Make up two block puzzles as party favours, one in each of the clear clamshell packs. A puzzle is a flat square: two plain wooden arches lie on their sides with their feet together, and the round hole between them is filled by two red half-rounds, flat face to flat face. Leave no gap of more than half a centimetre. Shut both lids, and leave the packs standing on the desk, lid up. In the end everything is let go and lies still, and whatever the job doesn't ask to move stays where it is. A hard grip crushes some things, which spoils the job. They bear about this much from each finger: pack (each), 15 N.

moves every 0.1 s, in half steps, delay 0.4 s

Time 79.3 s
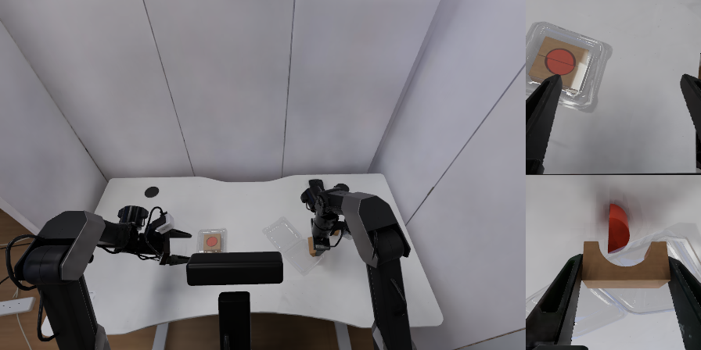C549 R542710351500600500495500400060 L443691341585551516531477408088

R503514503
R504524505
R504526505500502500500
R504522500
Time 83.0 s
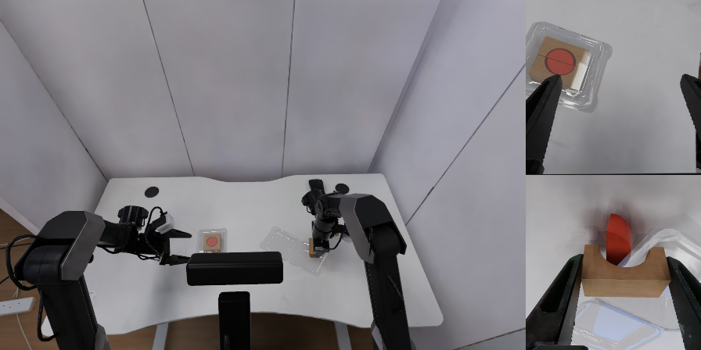C549 R543715351501600498493498400060 L443691341585551516531477408088

R473430519
R474430521
R482452515
R491476509
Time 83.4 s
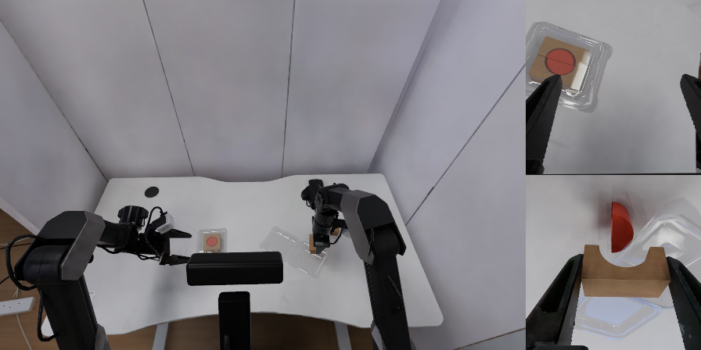C549 R542708353501600498492498400060 L443691341585551516531477408088

R496488502
R496488502
R497488503
R496490502
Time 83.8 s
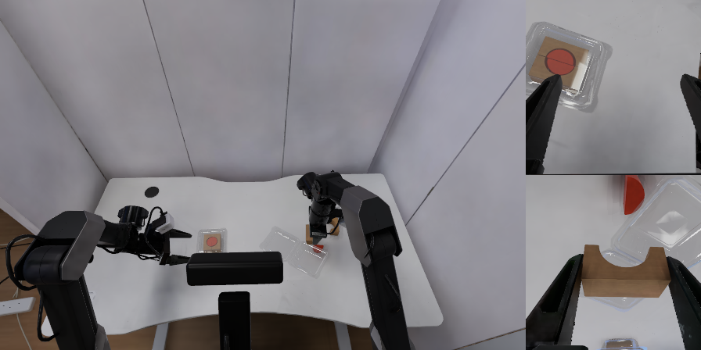C549 R539700356501600499493500400060 L443691341585551516531477408088

R496492502
R499494503
hold
hold
hold
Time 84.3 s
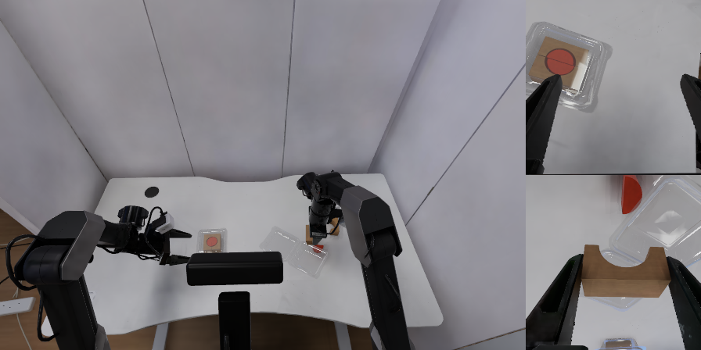C549 R538699356500600500493500400060 L443691341585551516531477408088

hold
R497498499502484504500
R497496497506470508500
R498498495509466511500
R498502492509466509500
R498506492508468507500
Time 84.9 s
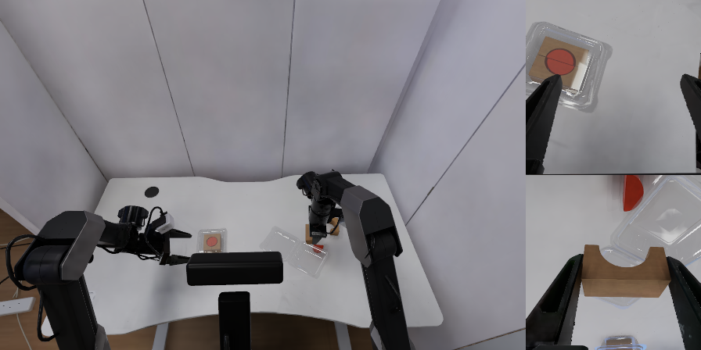C549 R538698356500600501498501400060 L443691341585551516531477408088

R498508492509468509500
R498506492510466508500
R500506491510466507500
R498504492511468506500
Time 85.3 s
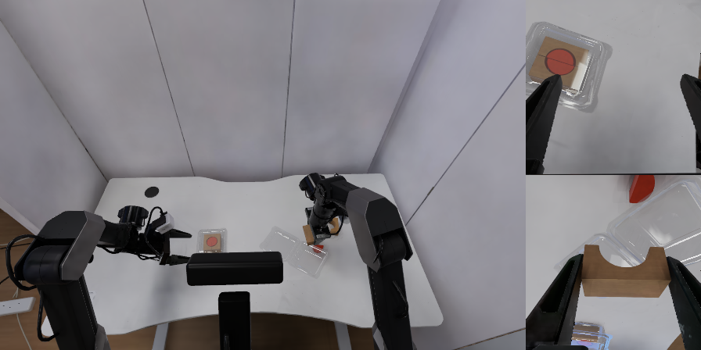C549 R537698355493600506524508403060 L443691341585551516531477408088

R498506492511468506500
R498506492512466508500
R501506493513468505500
R500506491513470505500
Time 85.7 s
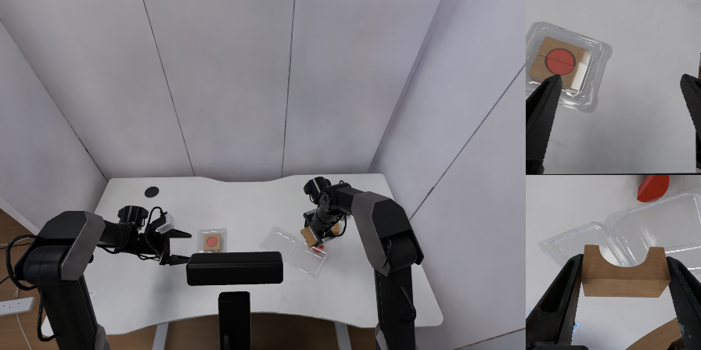C549 R536699354486598511547517414060 L443691341585551516531477408088

R498506490513468505500
R498506492515468504500
R498506492515468504500
R498506492515468504500
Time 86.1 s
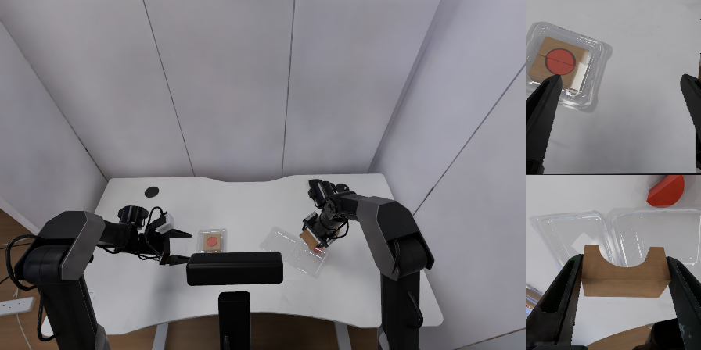C549 R535700352478596516567527430060 L443691341585551516531477408088

R499506494517468503500
R501506493519470502500
R500506491518470501500
R498506490518470501500
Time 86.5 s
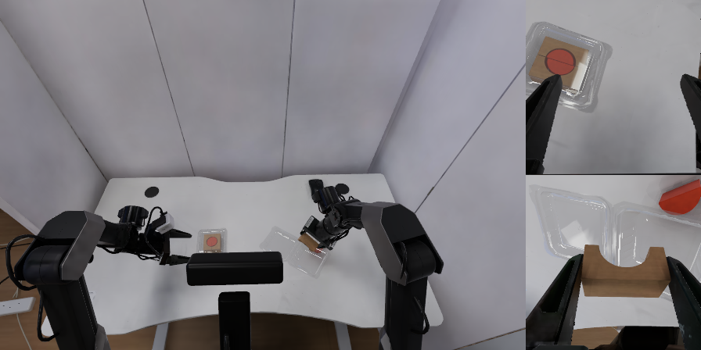C549 R535701351471593521581535453060 L443691341585551516531477408088

R497506493519470502500
R498506492519470502500
R500506491518470501500
R500504491520472500500
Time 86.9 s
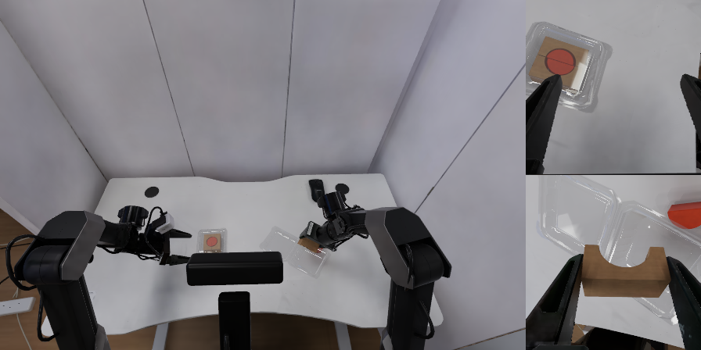C549 R534701350465590526589540479060 L443691341585551516531477408088

R498504492522472499500
R498506492522472499500
R498506492522472499500
R500506491522472499500
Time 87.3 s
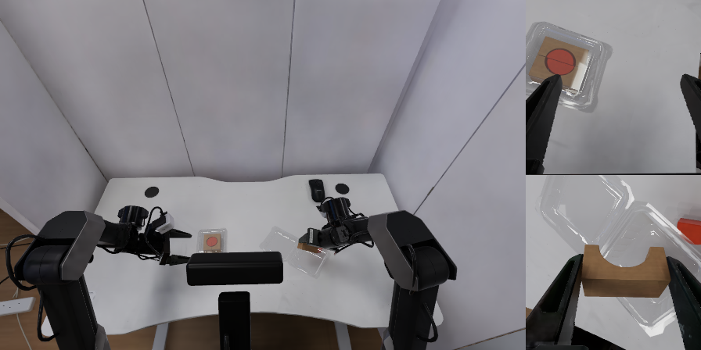C549 R533702349459586530591542505060 L443691341585551516531477408088

R500506491523472498500
R499508489523474498500
R499510489521474497500
R499510489523474496500
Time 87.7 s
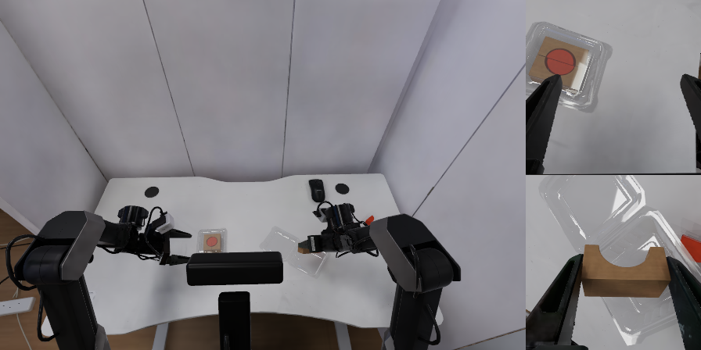C549 R533703348453581534587537532060 L443691341585551516531477408088

R498508492525474497500
R499510489525474497500
R499510489524476495500
R499508489524478495500
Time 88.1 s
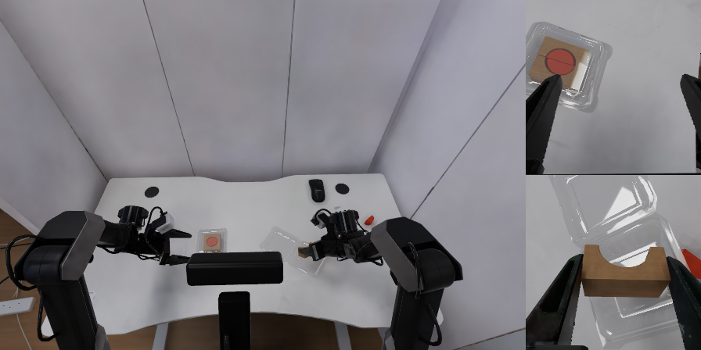C549 R532703347447576539579527555060 L443691341585551516531477408088

R498508490524476495500
R499510489526476495500
R499510489526478495500
R500508491513488499500
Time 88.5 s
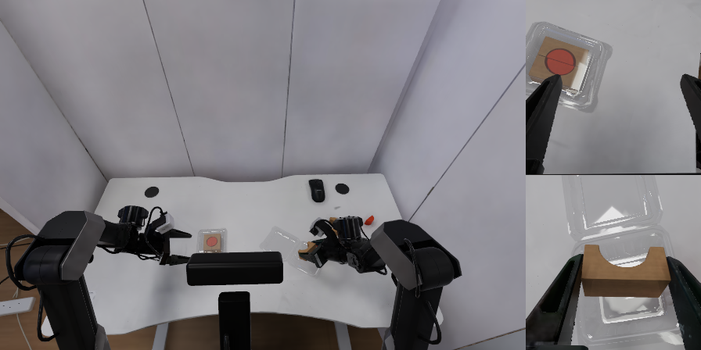C549 R532704345442569543568512573060 L443691341585551516531477408088

R500506496
hold
hold
hold
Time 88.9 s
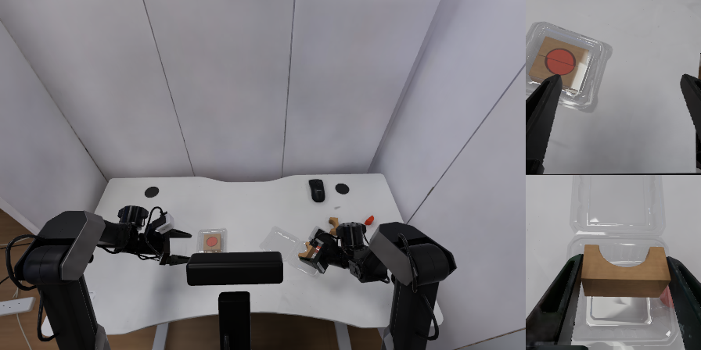C549 R531705344438564545556497583060 L443691341585551516531477408088

R498518501
R496536502
R493548499
R491546500
R485528507
R481514511
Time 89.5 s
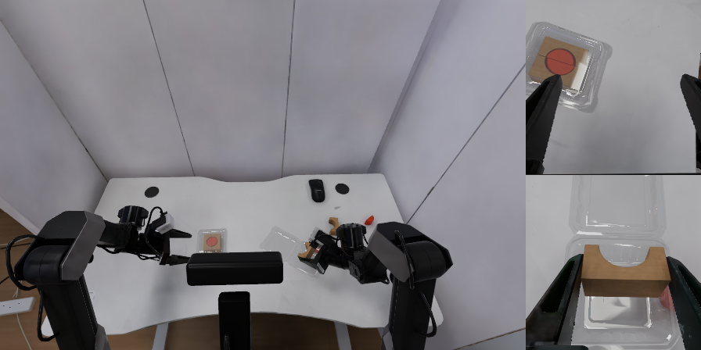C549 R531708345438563546556496582060 L443691341585551516531477408088

R474504514
R473502517
R470502516
R470502516
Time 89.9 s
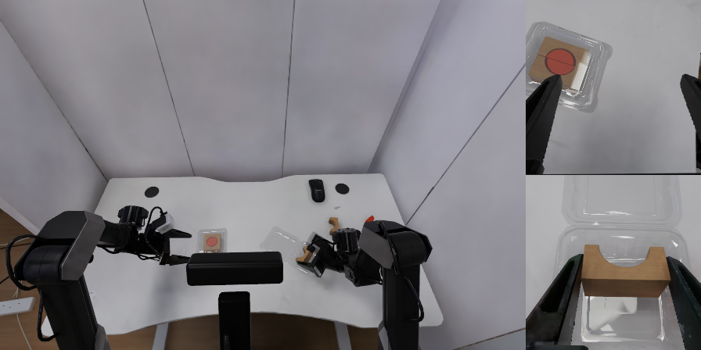C549 R529714346438564544557498582060 L443691341585551516531477408088

R467502515
R468502517
R468502517
R468500517
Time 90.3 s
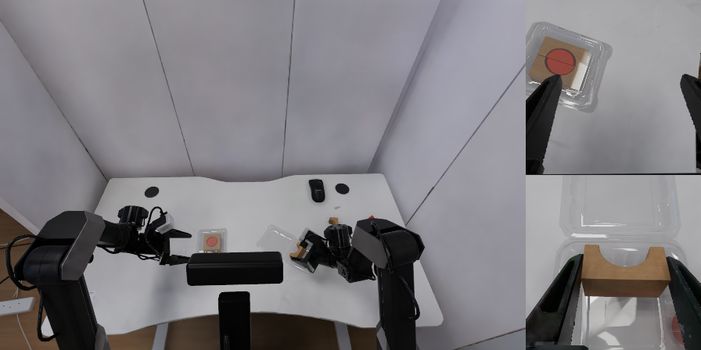C549 R524714350438564545557497582060 L443691341585551516531477408088

R465500516
R466500518
R470500516503498501500
R475498513
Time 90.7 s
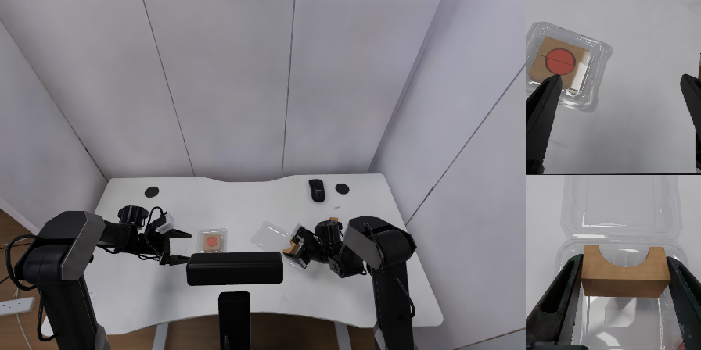C549 R518714353438564545557497582060 L443691341585551516531477408088

R501486497507500510500
R522474486512500517500
R528484479508500512500
R523490487503502507500
